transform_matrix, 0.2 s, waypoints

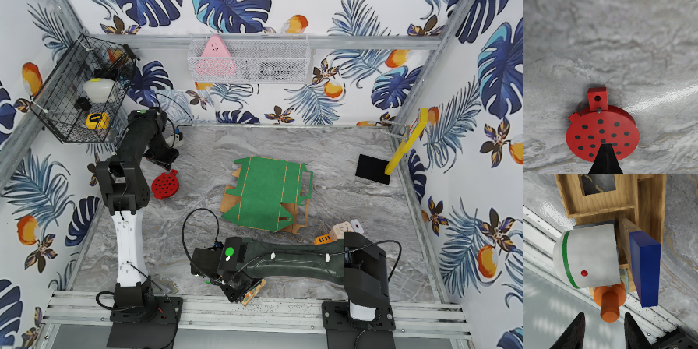R 50 21 112, -1 0 -100, 64 -77 -1, 35. L 470 331 71, -2 0 -100, -34 -94 0, 0. Camera -116 -43 903, 56 3 -83, 3 -100 -1
right matrix: 0.768 0.641 -0.007 0.050 0.641 -0.768 0.001 0.021 -0.004 -0.005 -1.000 0.112; gripper: 0.035
left matrix: 0.938 -0.345 -0.020 0.470 -0.345 -0.939 0.004 0.331 -0.020 0.003 -1.000 0.071; gripper: 0.000

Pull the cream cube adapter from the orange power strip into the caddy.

right matrix: 0.912 0.409 -0.004 0.083 0.409 -0.912 0.004 -0.022 -0.002 -0.005 -1.000 0.143; gripper: 0.050
left matrix: 0.938 -0.345 -0.021 0.470 -0.345 -0.939 0.003 0.331 -0.021 0.004 -1.000 0.071
